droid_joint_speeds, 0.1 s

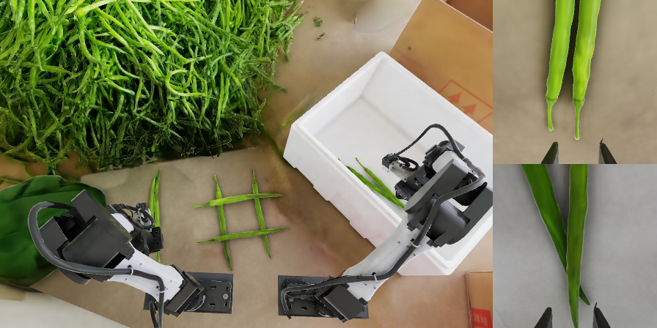R joints -41 139 92 -44 3 -81, 315 -455 100, -5 -2 -100, 64 -77 -1, 30. L joints 50 113 28 -6 0 35, 130 326 71, -1 -1 -100, 26 -97 0, 30. Camera 46 23 1030, 35 2 -94, 3 -100 -1

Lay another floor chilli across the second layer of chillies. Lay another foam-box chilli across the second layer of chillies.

[0.00, 0.03, -0.04, 0.07, 0.00, 0.00, 0.68, 0.00, 0.00, 0.00, 0.00, 0.00, 0.00, 0.68]
